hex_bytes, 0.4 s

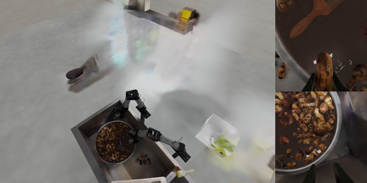R -231 1519 707, -37 91 -18, -44 0 90, 34. L -59 1674 450, -29 94 -19, -47 3 88, 27. Camera 1447, 0 80 60, 100 0 0

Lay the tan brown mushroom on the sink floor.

800800800800800800A3683180A7DB7F680B7F8BF1
